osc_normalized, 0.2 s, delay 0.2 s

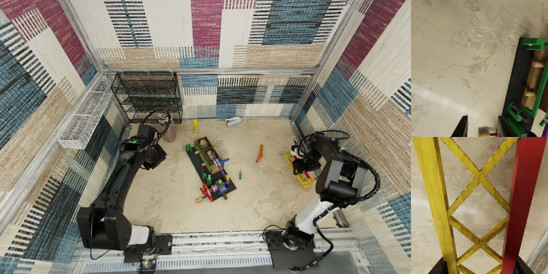R 295 -442 75, -3 -2 -100, 21 -98 1, 61. L 313 261 196, 35 -12 -93, 55 -78 31, 29. Camera -111 61 889, 62 -2 -78, -3 -100 0

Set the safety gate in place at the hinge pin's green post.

[-0.026, 0.129, 0.080, -0.045, -0.044, 0.123, 0.56, -0.034, -0.049, 0.057, -0.043, 0.007, -0.130, 0.36]
